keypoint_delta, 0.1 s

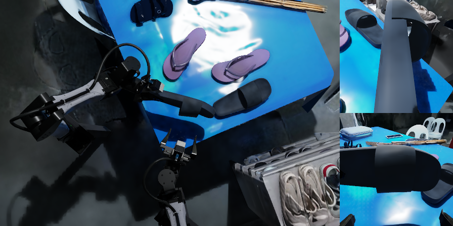R 45 1165 -1, 31 19 93, 95 -1 -32, 91. L -35 1184 146, 84 43 -33, -28 -19 -94, 22. Camera 1331, 0 100 7, 100 0 0

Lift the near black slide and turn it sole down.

R500500500496500501504500499 L502499500506501519495493478
